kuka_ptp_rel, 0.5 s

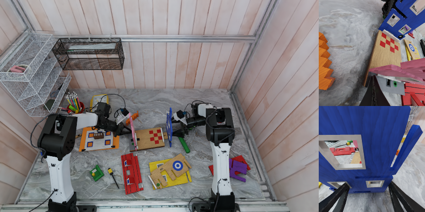R joints 3 140 97 -69 -75 -111, 393 -129 59, -13 96 -25, 99 12 -4, 78. L joints -10 123 74 -25 53 35, 390 96 34, 3 -81 -58, -82 -35 45, 1. Camera -124 -62 877, 64 -1 -77, -1 -100 0

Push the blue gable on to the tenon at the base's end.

R: PTP_REL {A1 0.87, A2 -0.58, A3 -0.77, A4 3.14, A5 -0.30, A6 3.10}
R: GRIP(65.9)
L: GRIP(1.6)
